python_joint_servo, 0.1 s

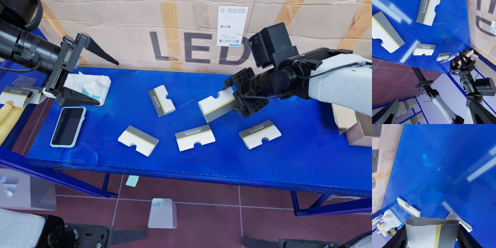R joints 26 103 72 -30 -11 80, 380 -90 104, 35 39 -85, -68 -52 -52, 62. L joints 3 95 92 -82 44 -44, 313 207 242, 9 -70 -71, 67 -49 56, 95. Camera 49 2 559, 47 6 -88, 6 -100 -3
right.servo_j([0.448, 1.793, 1.261, -0.526, -0.199, 1.388])
right.gripper.move(0.062)
left.servo_j([0.048, 1.659, 1.604, -1.432, 0.775, -0.765])
left.gripper.move(0.095)

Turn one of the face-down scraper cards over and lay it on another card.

right.servo_j([0.484, 1.616, 1.020, -0.022, -0.367, 1.017])
right.gripper.move(0.045)
left.servo_j([-0.006, 1.766, 1.580, -1.430, 0.986, -1.031])
